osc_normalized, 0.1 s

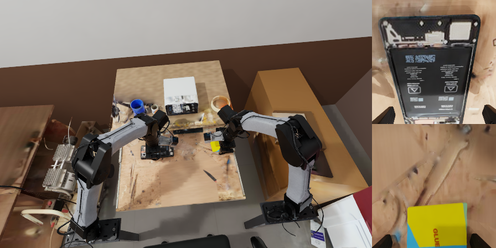R 324 -172 16, -2 32 -95, 100 -1 -3, 83. L 328 144 28, -2 2 -100, -100 1 2, 94. Camera -83 12 898, 53 -3 -85, -10 -100 -3

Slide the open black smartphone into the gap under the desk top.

[0.002, 0.005, 0.022, 0.025, -0.009, -0.035, -0.75, -0.002, 0.002, -0.004, 0.003, 0.004, 0.001, -0.99]
